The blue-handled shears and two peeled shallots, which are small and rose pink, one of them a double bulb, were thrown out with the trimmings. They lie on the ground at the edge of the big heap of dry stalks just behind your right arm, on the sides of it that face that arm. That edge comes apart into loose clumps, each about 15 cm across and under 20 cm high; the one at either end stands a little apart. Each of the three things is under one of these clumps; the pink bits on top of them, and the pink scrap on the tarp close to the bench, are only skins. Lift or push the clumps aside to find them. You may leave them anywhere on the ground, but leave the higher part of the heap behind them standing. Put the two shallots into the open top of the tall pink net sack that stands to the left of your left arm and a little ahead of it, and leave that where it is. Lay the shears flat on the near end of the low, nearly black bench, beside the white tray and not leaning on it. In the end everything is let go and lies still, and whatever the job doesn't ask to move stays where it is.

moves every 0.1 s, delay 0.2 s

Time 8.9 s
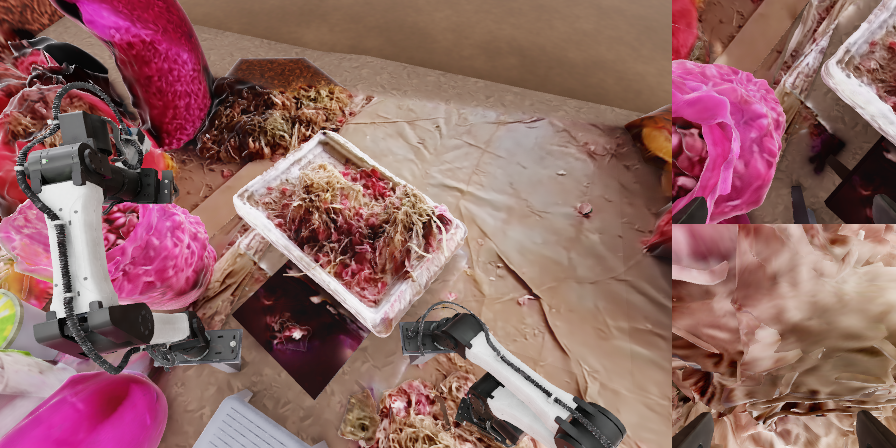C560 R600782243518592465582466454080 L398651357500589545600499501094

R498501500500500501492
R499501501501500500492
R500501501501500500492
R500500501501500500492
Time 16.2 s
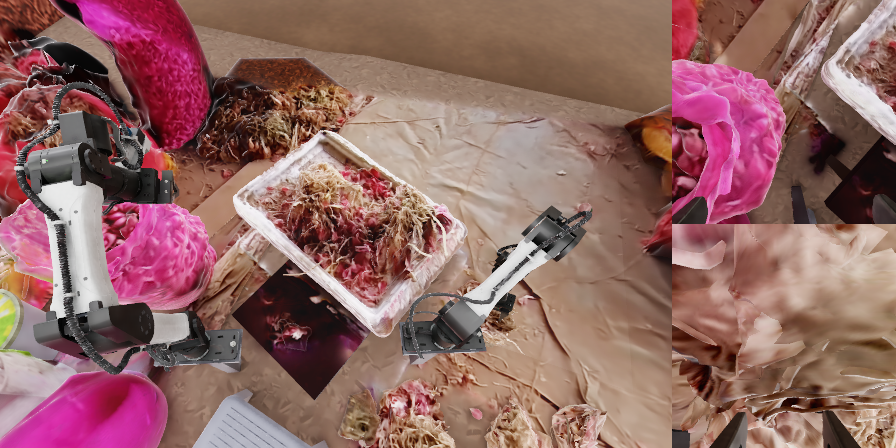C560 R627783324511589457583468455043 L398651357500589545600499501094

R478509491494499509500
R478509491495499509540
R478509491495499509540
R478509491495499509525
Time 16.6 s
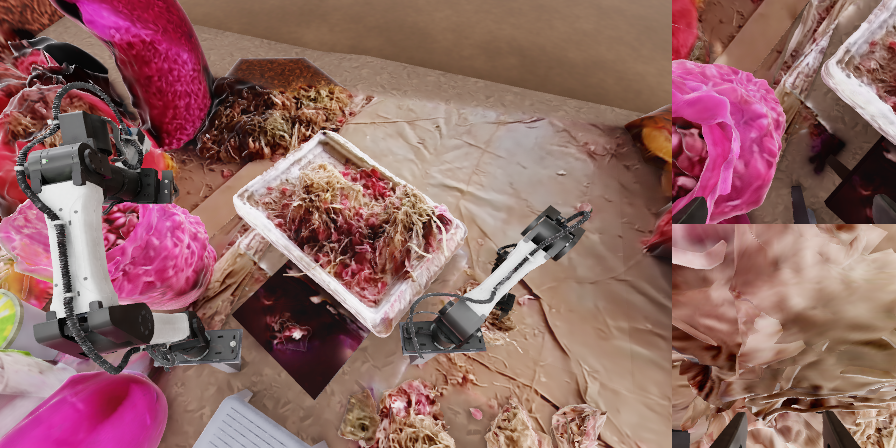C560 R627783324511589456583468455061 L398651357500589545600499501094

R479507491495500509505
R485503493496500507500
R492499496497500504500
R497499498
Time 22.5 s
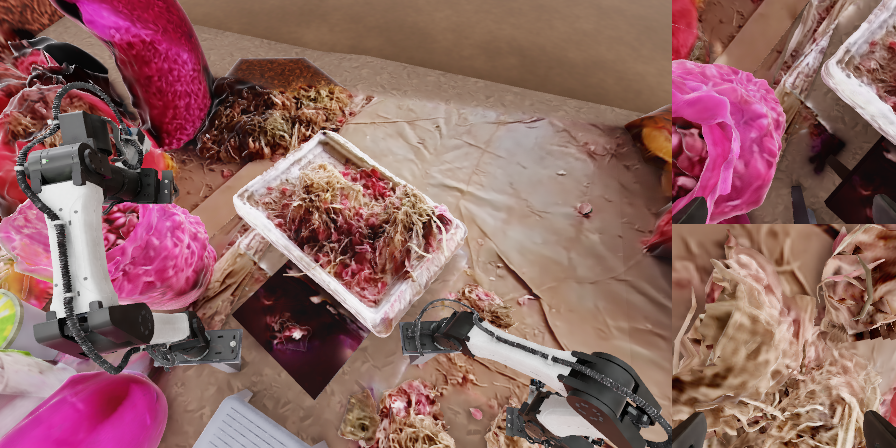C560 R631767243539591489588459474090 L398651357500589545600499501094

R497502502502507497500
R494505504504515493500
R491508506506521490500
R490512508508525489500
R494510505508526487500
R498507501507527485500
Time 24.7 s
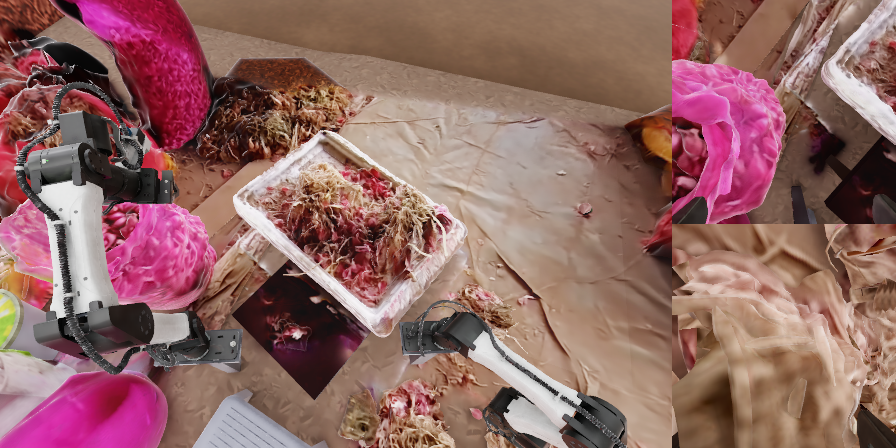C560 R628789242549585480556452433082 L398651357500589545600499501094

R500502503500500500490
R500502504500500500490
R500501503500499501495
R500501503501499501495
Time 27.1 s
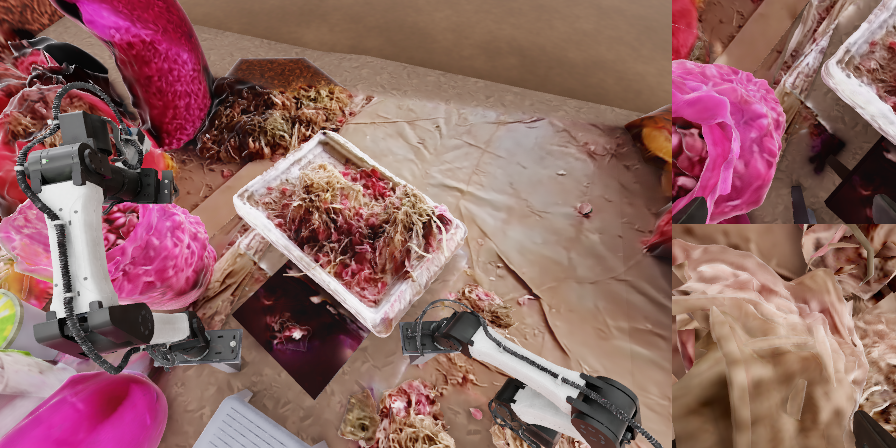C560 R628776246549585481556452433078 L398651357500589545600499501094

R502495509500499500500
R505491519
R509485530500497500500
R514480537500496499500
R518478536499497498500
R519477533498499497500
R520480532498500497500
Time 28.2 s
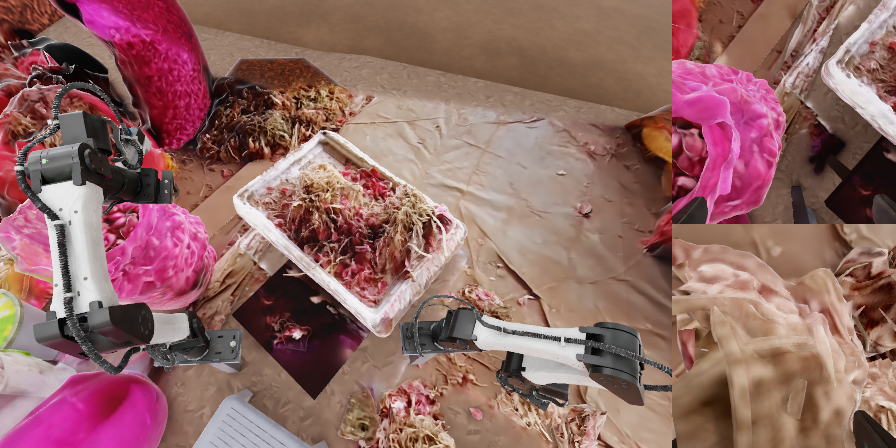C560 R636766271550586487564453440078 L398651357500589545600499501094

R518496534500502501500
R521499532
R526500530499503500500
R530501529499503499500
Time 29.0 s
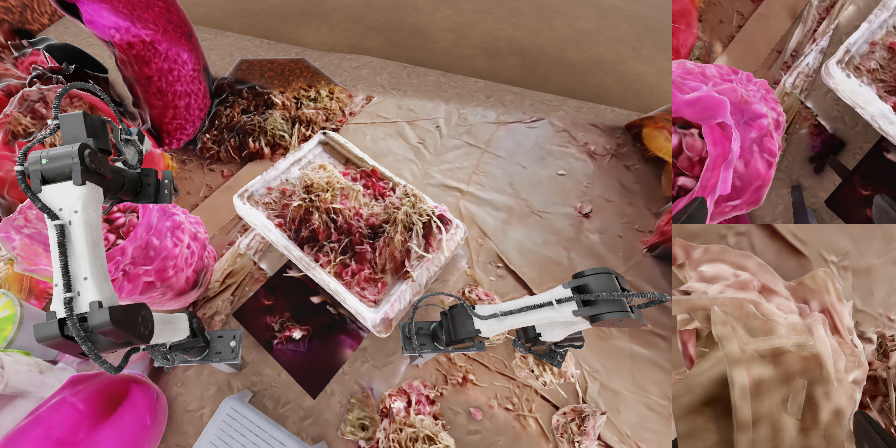C560 R651763294552585491567453443078 L398651357500589545600499501094

R520526525499501504500
R519528524498501504500
R521527524498501504500
R523526524498501503500
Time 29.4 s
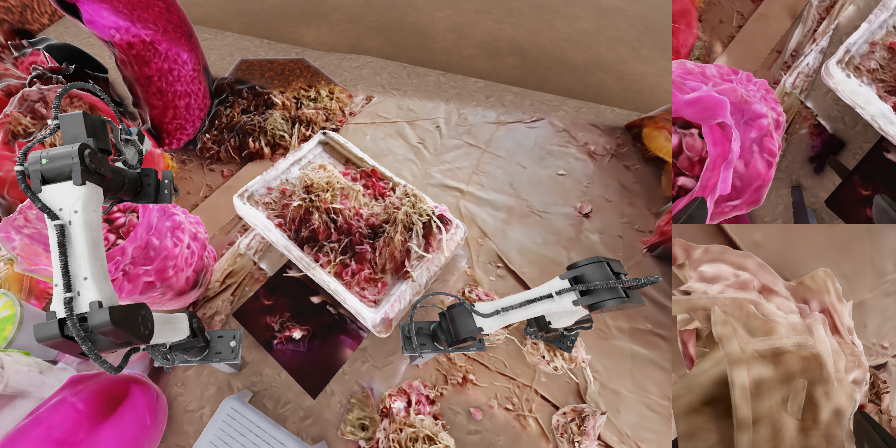C560 R662766304554584492567452444078 L398651357500589545600499501094

R523526524498500503500
R520531523497500503500
R515533521497501503500
R506530514497501503500
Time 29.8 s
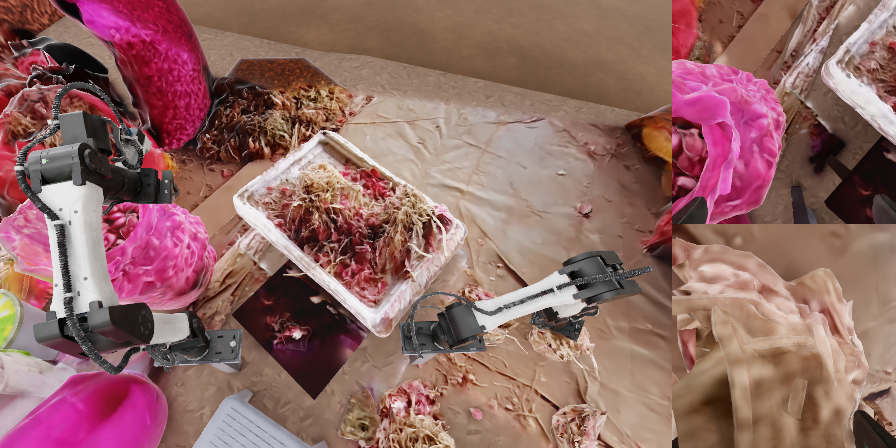C560 R672771313554584494568452445078 L398651357500589545600499501094

R502529510497502503500
R502527507497502503500
R505527508498502502500
R501522506498501502500
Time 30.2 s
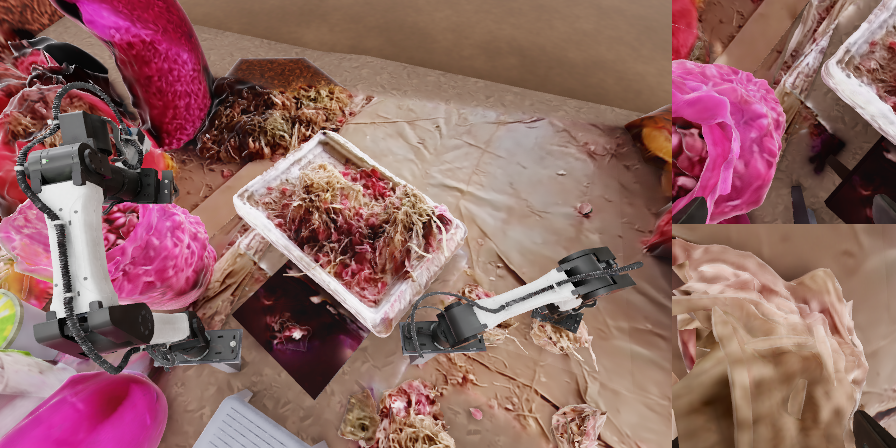C560 R677777319553585494569452446078 L398651357500589545600499501094

R498520505498501502500
R497520504498501501500
R499521504498502501500
R499521504497501501500
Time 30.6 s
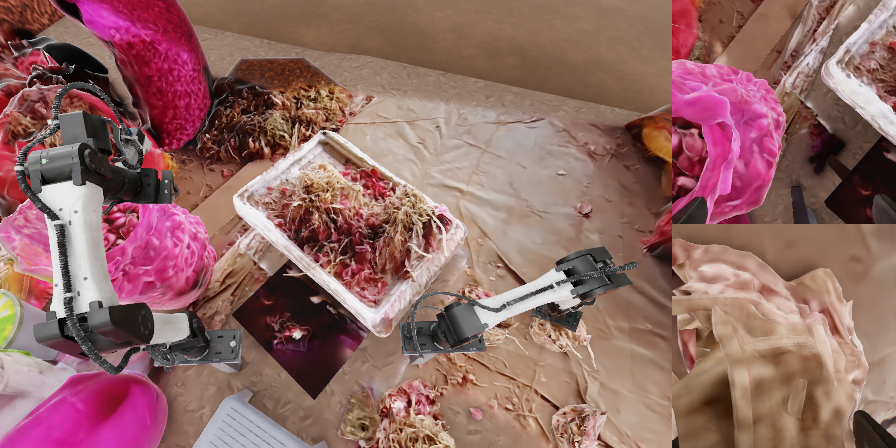C560 R679781321552585494570453446078 L398651357500589545600499501094

R499520504497501501500
R499519504
R498519503
R496517502
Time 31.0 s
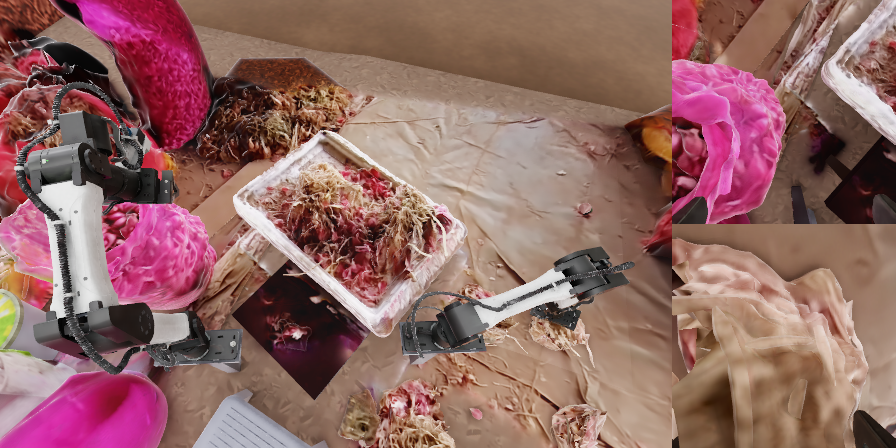C560 R680783323552585493570453446078 L398651357500589545600499501094

R495515500
R495514500
R496513500
R496513500498501501517
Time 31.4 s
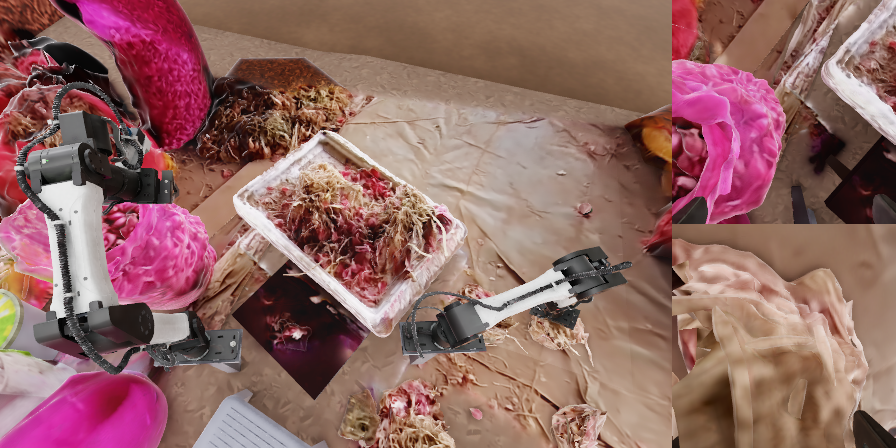C560 R681784323552585493570453446078 L398651357500589545600499501094

R495513500498501501517
R494512499498501501510
R494510499
R497505499
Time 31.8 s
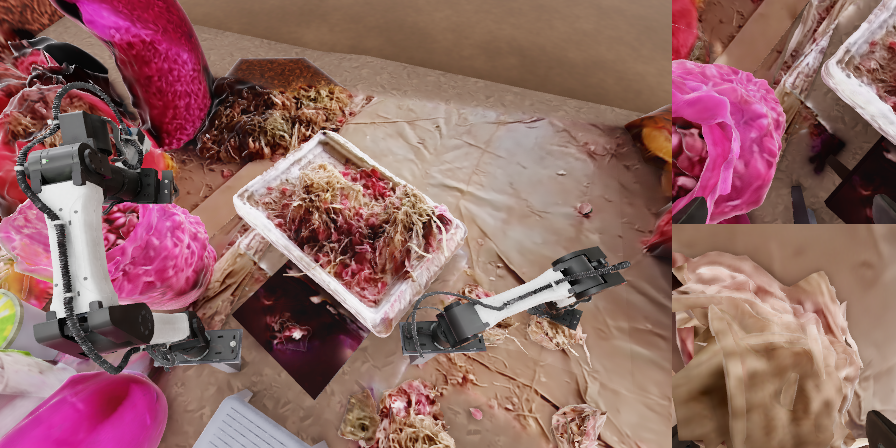C560 R681786324552585492569452446093 L398651357500589545600499501094

hold
hold
hold
hold
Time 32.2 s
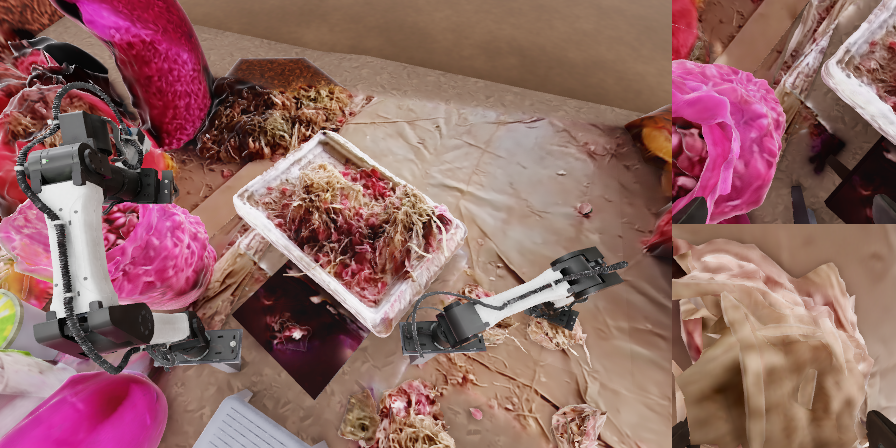C560 R679787323551585491569452446093 L398651357500589545600499501094

hold
R497490501
R493479502
R484460500
R477441499
R477444490503506502500
R481454483506511503500
R478474473507515505500
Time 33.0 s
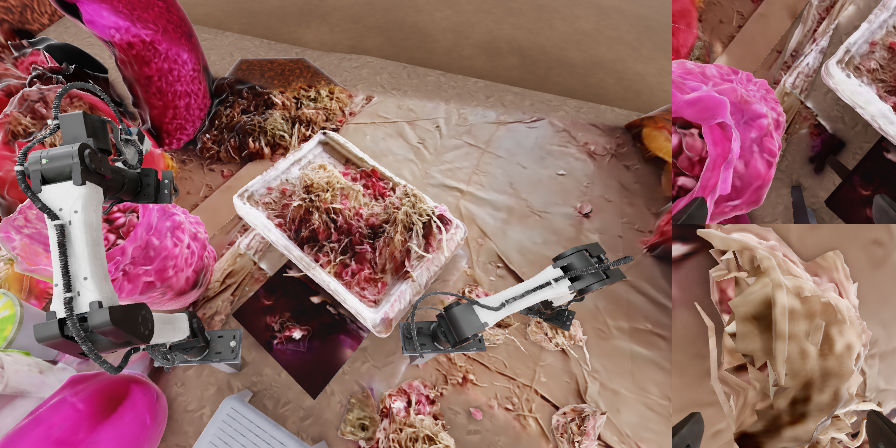C560 R671777322550586490570454446093 L398651357500589545600499501094

R467489464507516509500
R464495461508517511500
R466492464509516510500
R471488468510516508500
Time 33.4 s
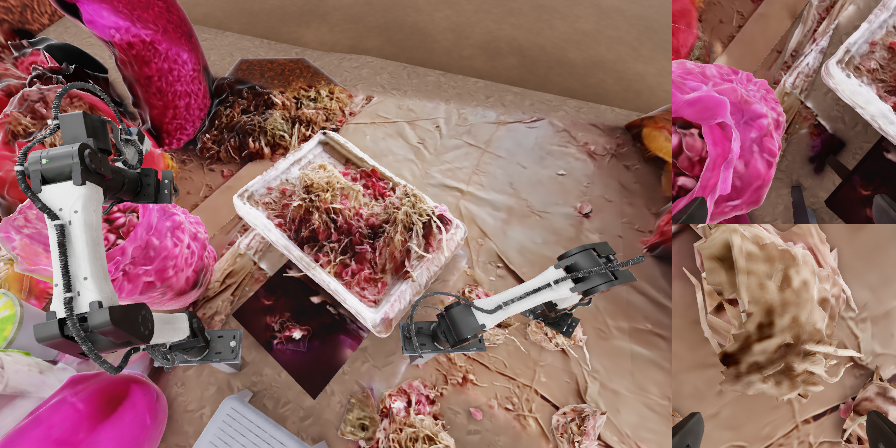C560 R664774311543589486562460433093 L398651357500589545600499501094

R472487470510515507500
R471489470510515508500
R469490470510515509500
R467491471510515509500
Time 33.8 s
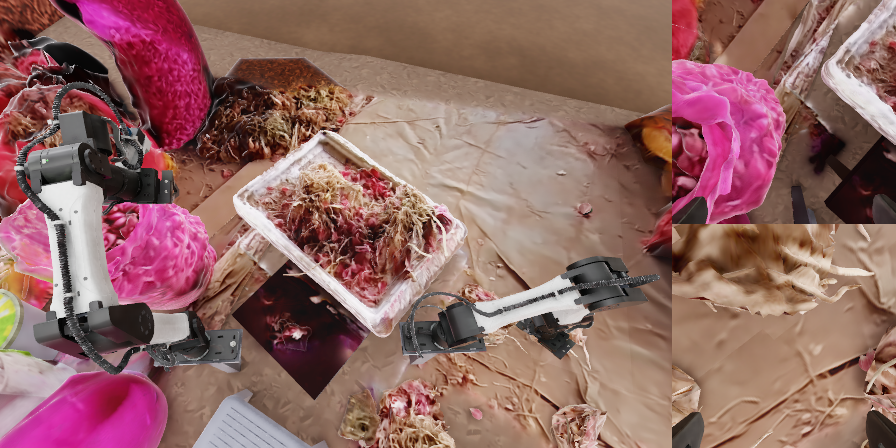C560 R656773299534593485552468421093 L398651357500589545600499501094

R466492471510515509500
R465494472510514509500
R464496473511514509500
R463497475511514509500
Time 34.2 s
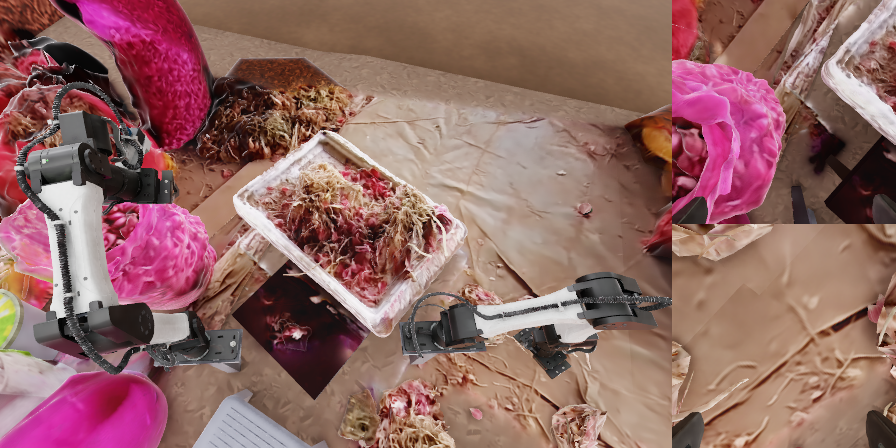C560 R647773287524596486539477411093 L398651357500589545600499501094

R463498476511514509500
R463500477510516508495
R461502478510518507495
R458506480509519506490
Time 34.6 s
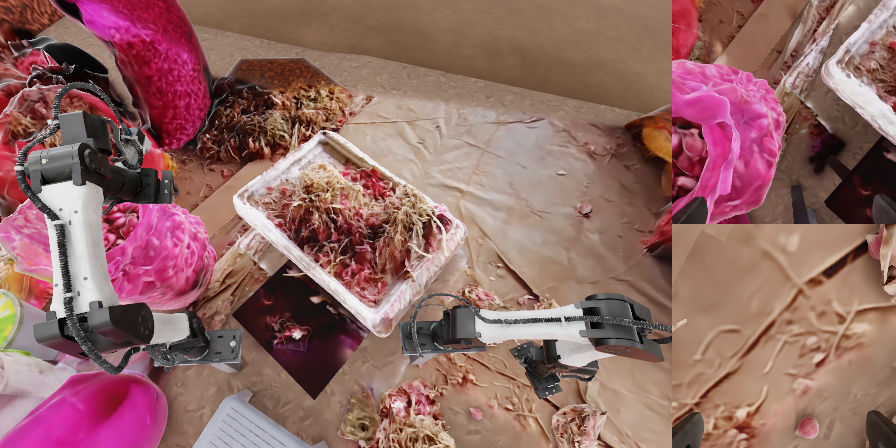C560 R639775276516598489523485404092 L398651357500589545600499501094

R456510482509520506492
R455514484509520506490
R456517485509521506492
R459517485509521505490
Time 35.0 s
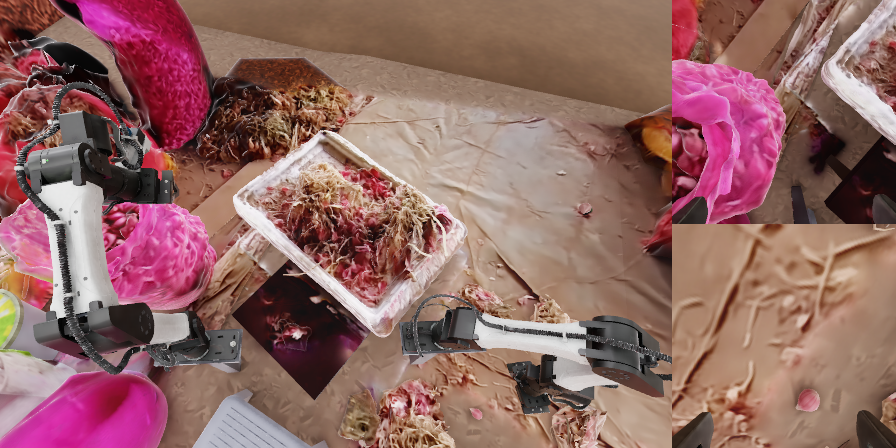C560 R628778265509599490501490401079 L398651357500589545600499501094

R463516487508519504493
R474511493507514502500
R481509495506511501492
R485507495506510500495
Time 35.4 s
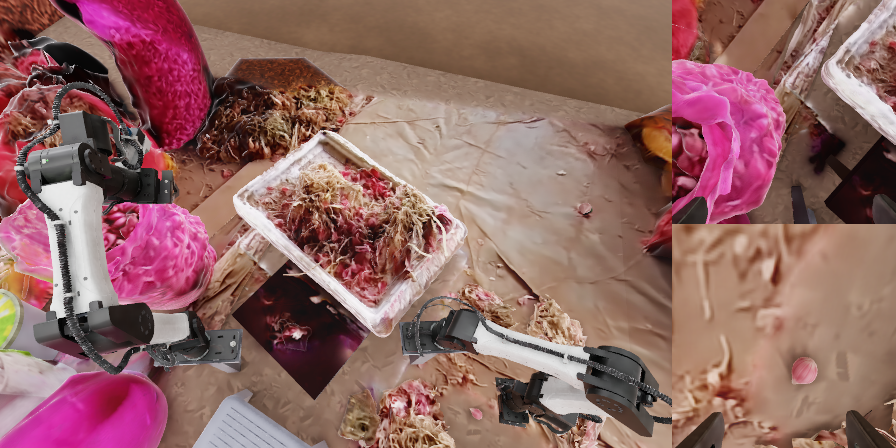C560 R616784258502600493480494402070 L398651357500589545600499501094

R485507495506510500500
R484506497506509500500
R486505502506506501500
R489504504506505500495
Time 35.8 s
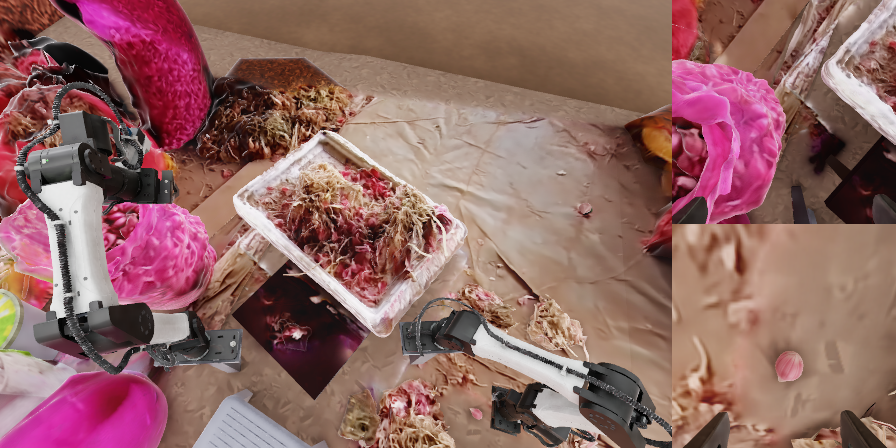C560 R613786253502600494469495405064 L398651357500589545600499501094

R490503504506504500495
R490503503506505500500
R489503503506505501500
R489503504506505501500
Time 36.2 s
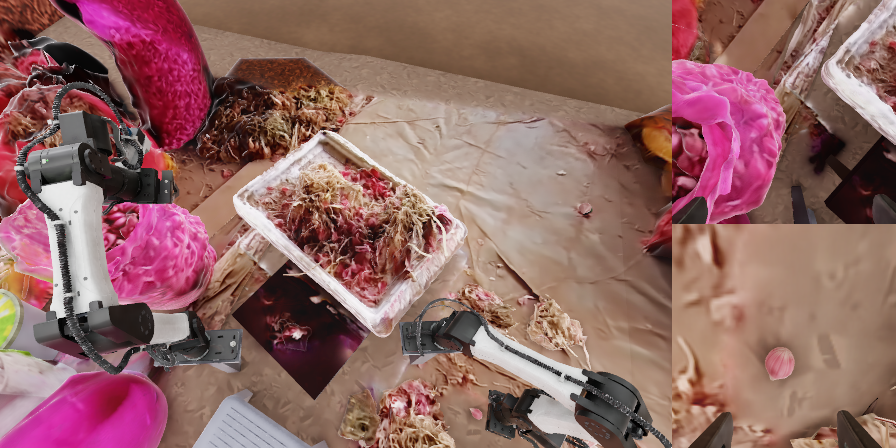C560 R611788252501600495465495407060 L398651357500589545600499501094

R490502507506504501500
R491501509506503501500
R492500511506501501500
R493499510506501501500
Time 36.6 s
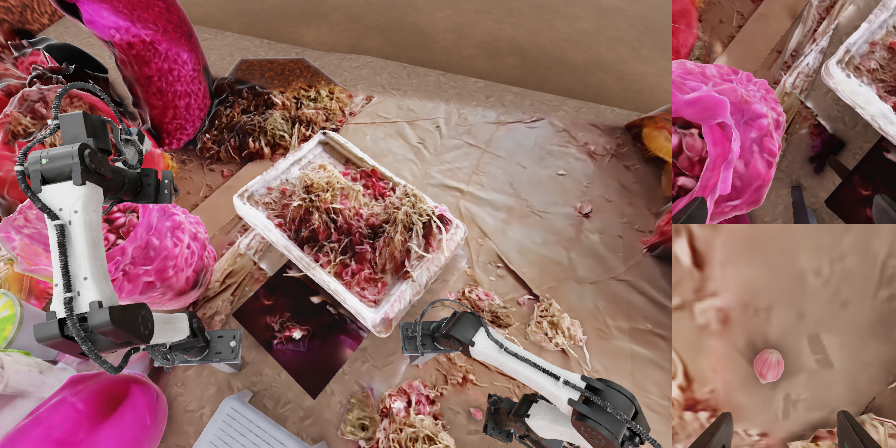C560 R610789250501600495461495408060 L398651357500589545600499501094

R493499510506501501500
R493499510506501501500
R493499510505500501500
R494499510504500501500
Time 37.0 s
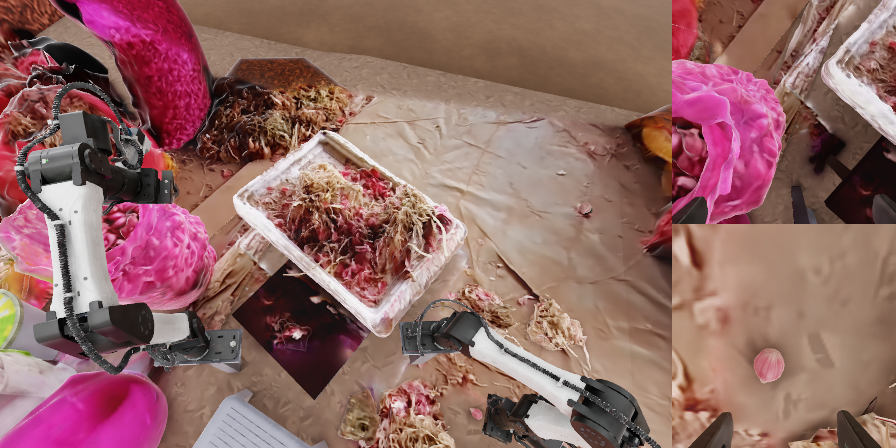C560 R609789250501600496460497408060 L398651357500589545600499501094

R495499508503499501500
R497499505
R497499503
R498499502
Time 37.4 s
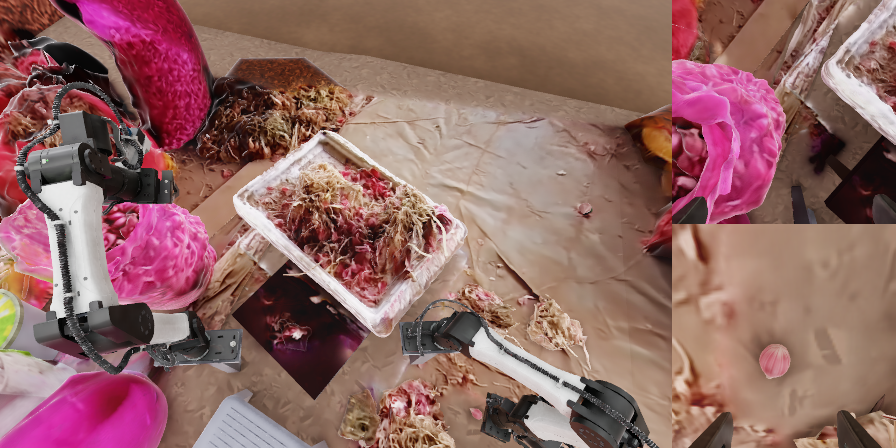C560 R609789251501600499460499408060 L398651357500589545600499501094

hold
hold
R501499498
R501499498
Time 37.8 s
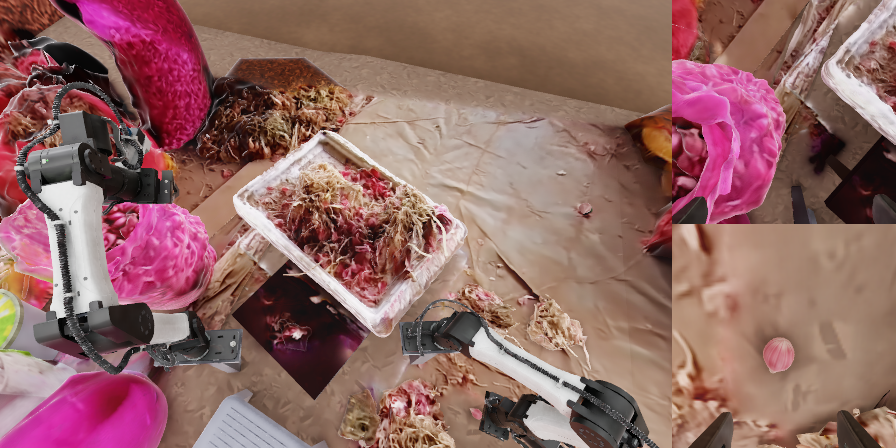C560 R608789252500600500460500408060 L398651357500589545600499501094

R501499498
R501499498
R502499498
R502499498
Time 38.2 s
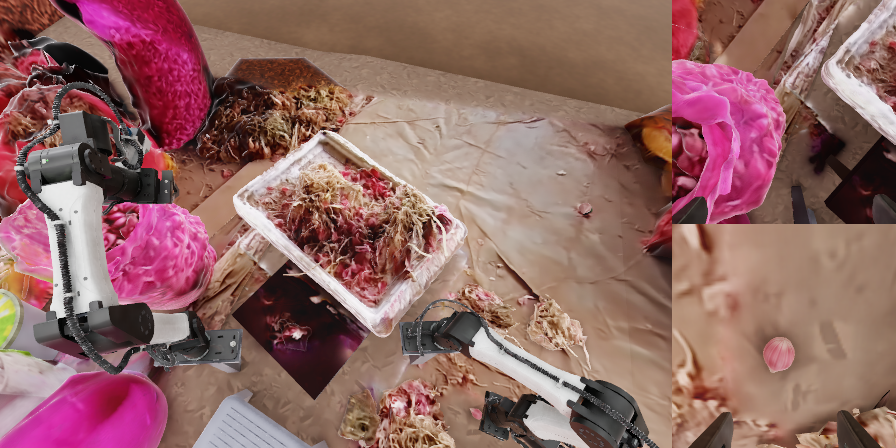C560 R608789252500600500461500408060 L398651357500589545600499501094

R501499498
R501499498
R501499498
R501499498
R501499498
R501499498
R500510501
R499520503
R497534505
R494546509
R497546506
R502541501
R505530498498501498500
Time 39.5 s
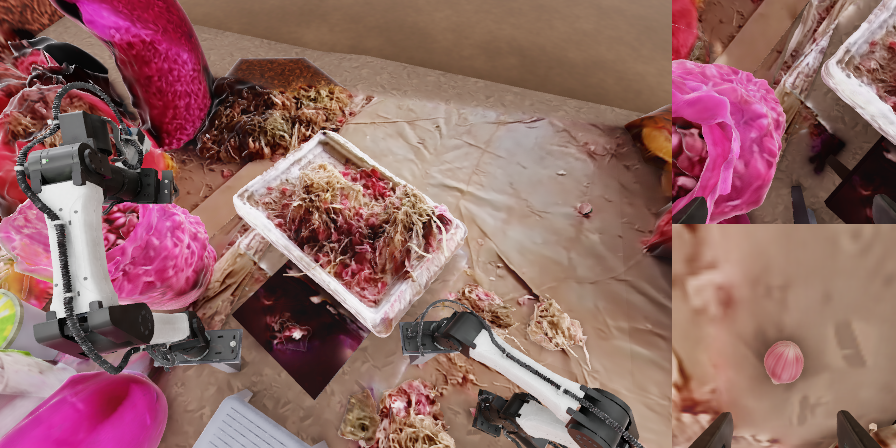C560 R605798255498600501461501408060 L398651357500589545600499501094

R506523498498500498500
R503515500
R500511503
R499509505500500500495
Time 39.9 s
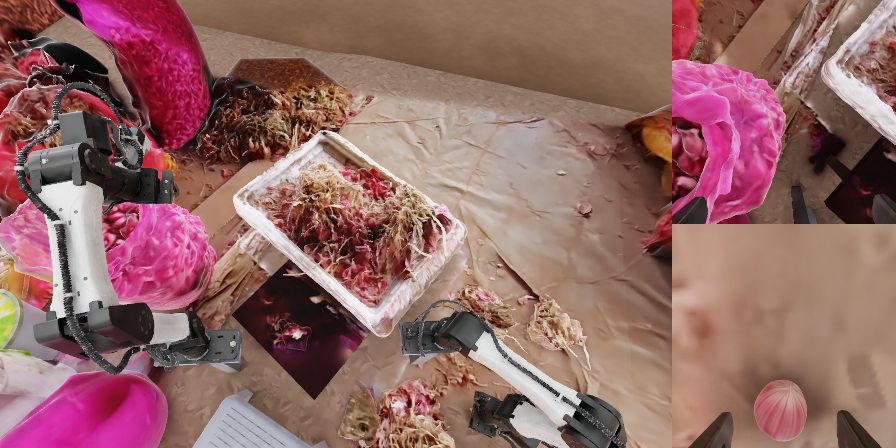C560 R607806253500600500461500408060 L398651357500589545600499501094

R499509505500500500495
R499509505500500500492
R498507505500501500492
R500503502500501500492
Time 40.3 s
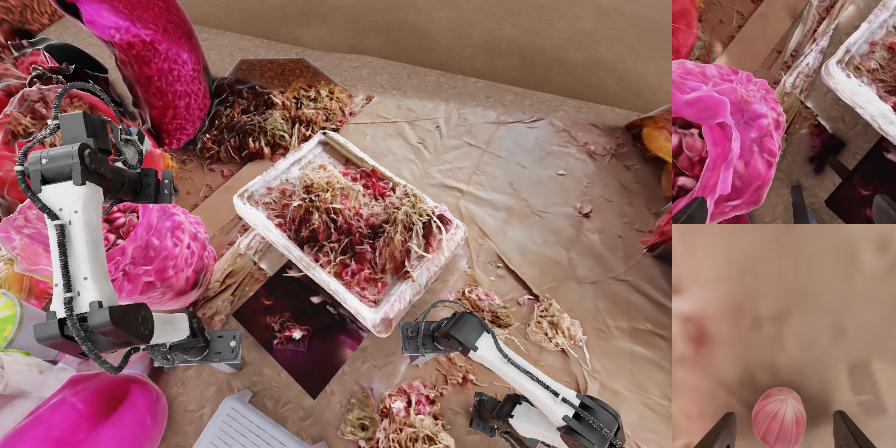C560 R607807254500600500461500408054 L398651357500589545600499501094

R502501499499501499492
R502500499499500500492
R501500500500500500492
R500500500500500500492
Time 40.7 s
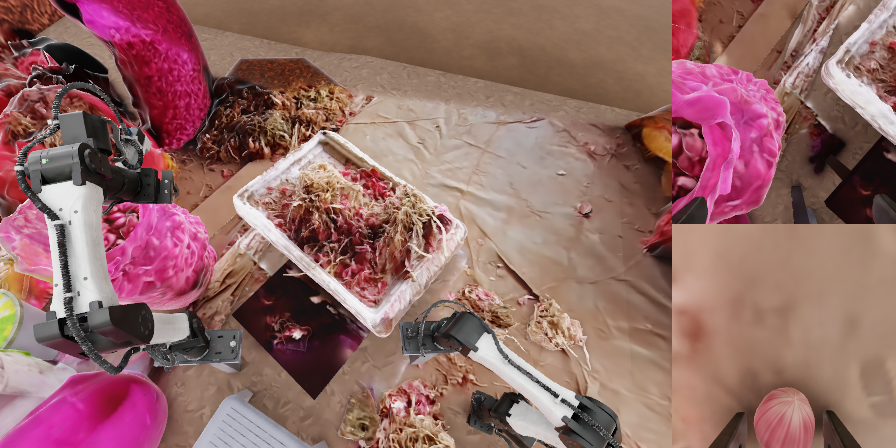C560 R606808254501600499460500408041 L398651357500589545600499501094

R499500501500500500492
R498500501500500501492
R498500501501500501492
R498500501501500501492
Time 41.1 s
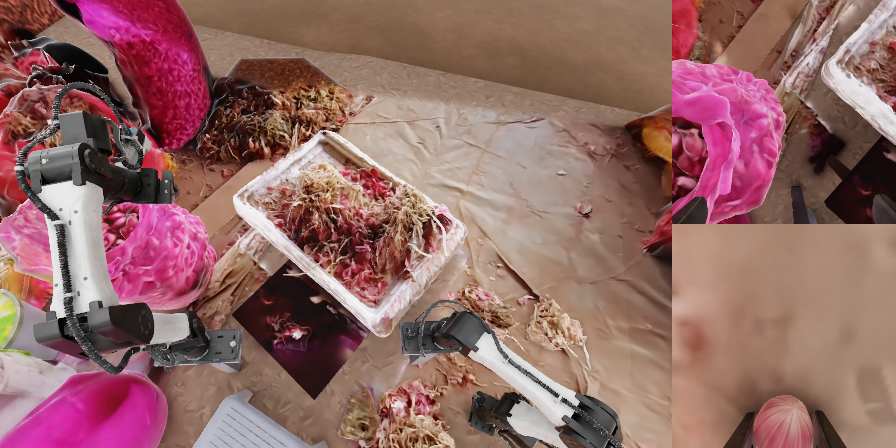C560 R607808254501600499460499408029 L398651357500589545600499501094

R498500501501500501492
R498500501501500501492
R498500501501500501495
R498500501501500501495
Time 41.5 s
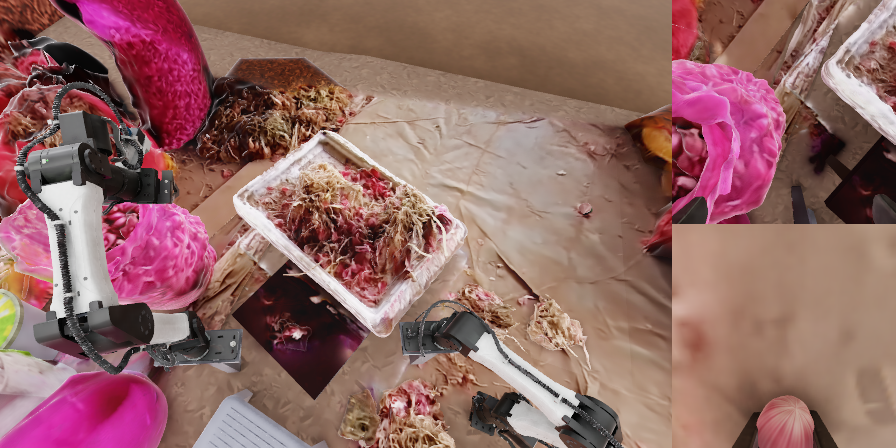C560 R607808254501600499460499408025 L398651357500589545600499501094

R498489503501500501506
R499478504
R500457505
R504438501
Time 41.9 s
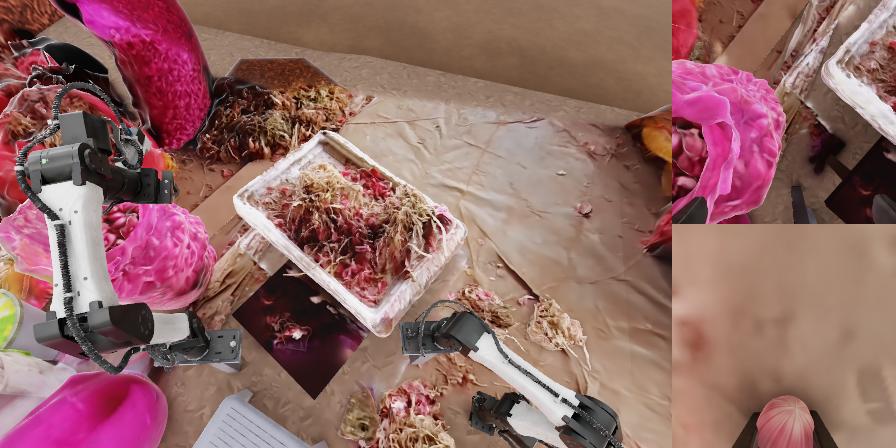C560 R606808255500600500460500408025 L398651357500589545600499501094

R511450494497500498500
R512471491497500497500
R506491496
R499496501
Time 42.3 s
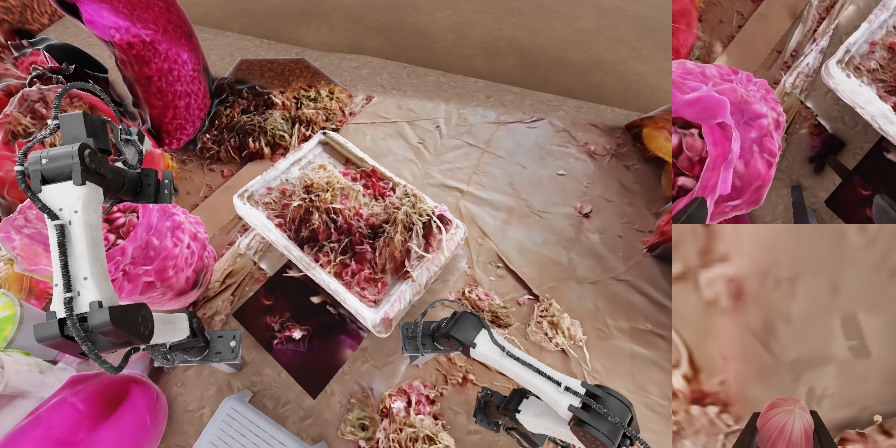C560 R606794256500600500460500408025 L398651357500589545600499501094

R500496500
R501496500
R501496499
R501496499
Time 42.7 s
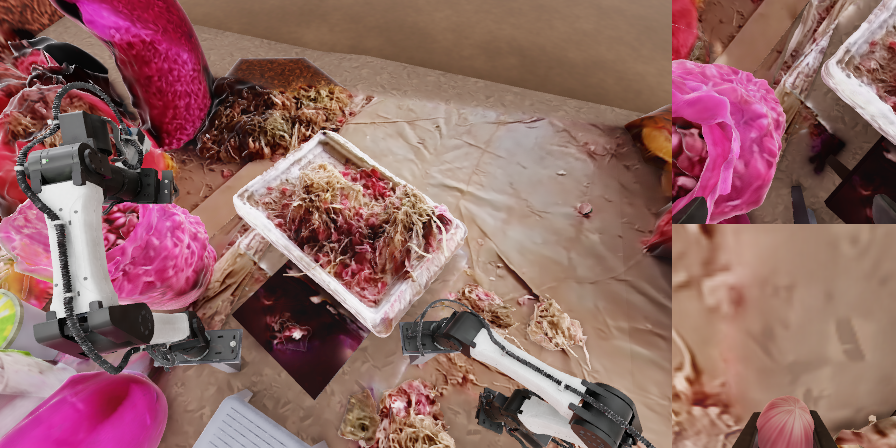C560 R607793256500600500460500408025 L398651357500589545600499501094

R503496498
R504496497
R504497496
R503498497
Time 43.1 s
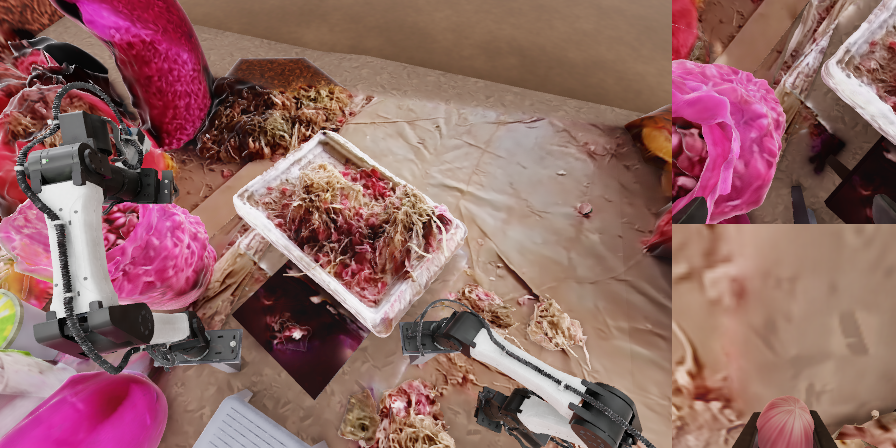C560 R606793256500600500460500408025 L398651357500589545600499501094

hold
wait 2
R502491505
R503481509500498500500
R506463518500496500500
